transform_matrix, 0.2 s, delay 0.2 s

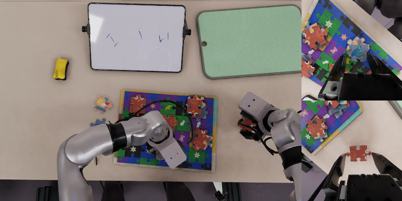R 283 -279 46, 17 22 -96, 76 -65 -1, 67. L 220 -31 21, -24 -15 -96, -55 84 0, 53. Camera 151 -1 859, 24 0 -97, -2 -100 -1
right matrix: 0.630 0.758 0.172 0.283 0.725 -0.653 0.222 -0.279 0.280 -0.015 -0.960 0.046; gripper: 0.067
left matrix: -0.802 -0.547 -0.239 0.220 -0.525 0.837 -0.153 -0.031 0.284 0.003 -0.959 0.021; gripper: 0.053

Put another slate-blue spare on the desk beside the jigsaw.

right matrix: 0.628 0.758 0.174 0.283 0.725 -0.652 0.222 -0.279 0.281 -0.013 -0.959 0.046; gripper: 0.061
left matrix: -0.802 -0.547 -0.239 0.220 -0.525 0.837 -0.153 -0.031 0.284 0.003 -0.959 0.027; gripper: 0.047
